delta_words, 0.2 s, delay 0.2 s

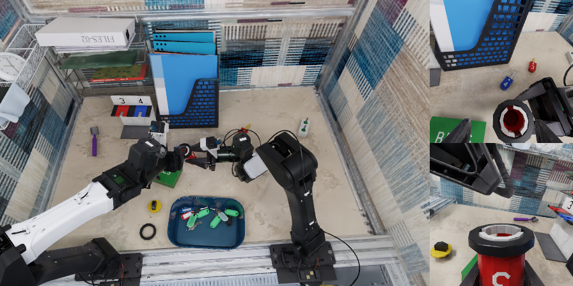R -91 749 459, -100 -4 -4, -3 -17 98, 40. L -131 676 440, 34 48 81, 94 -20 -28, 65. Camera 889, 0 83 56, 100 0 0

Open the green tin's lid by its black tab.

R right 1 up 2 tipaway 0 close 40 L left 78 down 66 near 32 tipnear 2 cw 4 tipleft 11 open 1
